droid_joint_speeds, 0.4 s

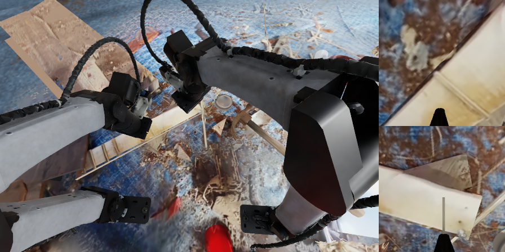R joints 38 112 85 -49 -3 -12, 325 39 82, 15 19 -97, 77 -64 -1, 1. L joints -9 83 40 -37 1 6, 243 191 30, 16 -4 -99, -25 -97 0, 0. Camera 51 -4 567, 37 6 -93, 7 -100 -4

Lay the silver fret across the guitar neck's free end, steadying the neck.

[0.09, 0.02, -0.22, 0.23, 0.09, 0.25, 1.00, 0.00, 0.00, 0.00, 0.00, 0.00, 0.00, 1.00]
